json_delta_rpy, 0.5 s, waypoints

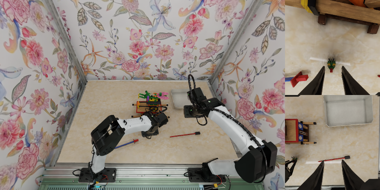R 299 -225 179, 42 0 -91, -1 -100 0, 40. L 242 15 36, 27 4 -96, 16 -99 0, 39. Camera -137 60 876, 64 -1 -77, 0 -100 1

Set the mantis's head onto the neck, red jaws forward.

{"right": {"position": {"x": -0.2, "y": -0.1, "z": -0.1}, "rotation": {"roll": 0.0, "pitch": 0.1, "yaw": 0.0}, "grip": 0.44}, "left": {"position": {"x": 0.6, "y": 4.2, "z": -20.9}, "rotation": {"roll": 0.4, "pitch": 0.7, "yaw": -0.4}, "grip": 0.44}}
